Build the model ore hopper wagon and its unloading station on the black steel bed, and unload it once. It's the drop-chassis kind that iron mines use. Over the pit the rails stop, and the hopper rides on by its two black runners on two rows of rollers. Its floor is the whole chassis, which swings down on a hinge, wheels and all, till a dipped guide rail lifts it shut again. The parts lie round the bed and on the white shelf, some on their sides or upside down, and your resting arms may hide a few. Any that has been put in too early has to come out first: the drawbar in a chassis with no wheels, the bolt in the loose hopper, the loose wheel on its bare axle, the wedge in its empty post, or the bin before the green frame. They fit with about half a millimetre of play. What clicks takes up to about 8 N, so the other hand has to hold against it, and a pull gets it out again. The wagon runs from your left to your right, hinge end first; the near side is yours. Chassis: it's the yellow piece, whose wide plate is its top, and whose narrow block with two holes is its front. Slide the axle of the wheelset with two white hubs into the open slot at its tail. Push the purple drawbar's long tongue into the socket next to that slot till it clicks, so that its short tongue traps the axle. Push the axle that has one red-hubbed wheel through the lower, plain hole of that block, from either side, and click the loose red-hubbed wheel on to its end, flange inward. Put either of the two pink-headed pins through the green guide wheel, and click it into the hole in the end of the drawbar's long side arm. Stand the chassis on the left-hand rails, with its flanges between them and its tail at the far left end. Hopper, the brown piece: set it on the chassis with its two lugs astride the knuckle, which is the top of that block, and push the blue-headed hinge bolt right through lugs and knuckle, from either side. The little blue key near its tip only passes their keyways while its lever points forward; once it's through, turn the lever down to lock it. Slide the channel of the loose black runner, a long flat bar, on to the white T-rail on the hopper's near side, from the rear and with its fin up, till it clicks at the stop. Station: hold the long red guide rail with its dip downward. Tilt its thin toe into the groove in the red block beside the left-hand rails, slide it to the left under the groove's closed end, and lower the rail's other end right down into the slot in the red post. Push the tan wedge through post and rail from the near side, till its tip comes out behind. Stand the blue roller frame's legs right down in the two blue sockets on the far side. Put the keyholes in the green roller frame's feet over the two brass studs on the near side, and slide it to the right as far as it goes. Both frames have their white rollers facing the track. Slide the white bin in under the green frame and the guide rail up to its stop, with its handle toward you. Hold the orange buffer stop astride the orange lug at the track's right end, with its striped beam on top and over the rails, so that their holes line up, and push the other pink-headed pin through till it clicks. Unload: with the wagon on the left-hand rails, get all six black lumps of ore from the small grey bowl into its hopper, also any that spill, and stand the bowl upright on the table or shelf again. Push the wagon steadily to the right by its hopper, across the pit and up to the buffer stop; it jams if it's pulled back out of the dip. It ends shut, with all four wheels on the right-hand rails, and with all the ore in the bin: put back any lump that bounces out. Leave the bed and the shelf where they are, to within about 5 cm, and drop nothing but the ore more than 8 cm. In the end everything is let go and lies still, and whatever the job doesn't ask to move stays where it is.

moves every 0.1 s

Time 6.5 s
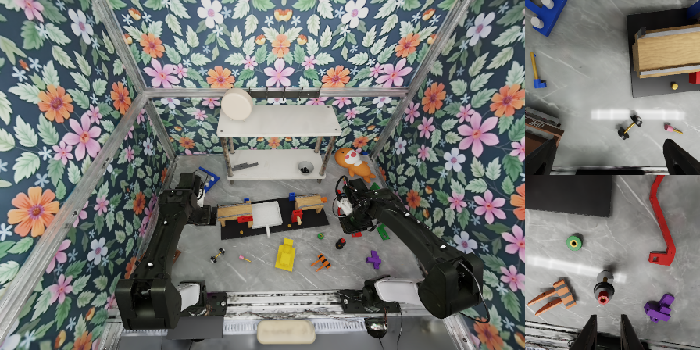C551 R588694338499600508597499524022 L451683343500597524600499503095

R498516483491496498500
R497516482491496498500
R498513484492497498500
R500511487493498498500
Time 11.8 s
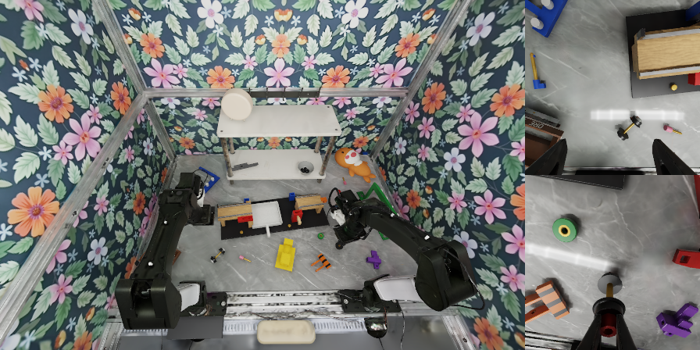C551 R587707334501600499596499528014 L451683343501597524600498504066

R501471493 L507502491493492492460
R489474496504497503490 L510503487490490490465
R479479494509494507490 L512504484488489488474
R468482496515492510490 L514504482485486486491
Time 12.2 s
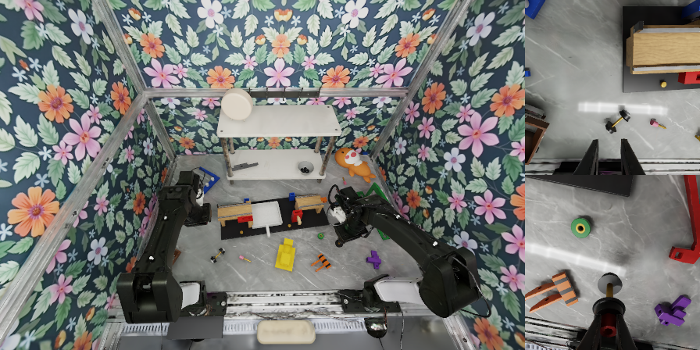C551 R584700333499600503595500532014 L453684342508598517598489514022

R463485499518491512490 L515504480484485484500
R463491504518492512490 L517504478483485484500
R464492511519493513490 L518503477483485483500
R463490519522495514490 L518503477483485483500
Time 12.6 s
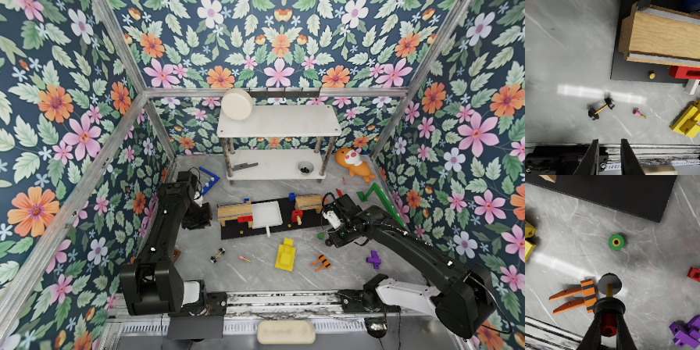C551 R574699331488598518591503542014 L456685339521598507593478529021

R461486523524495515490 L518502477482484483500
R459481526526495516490 L519502477482484483500
R458478527527495516490 L520502476482485483500
R460478522526495516490 L520502475481485482500
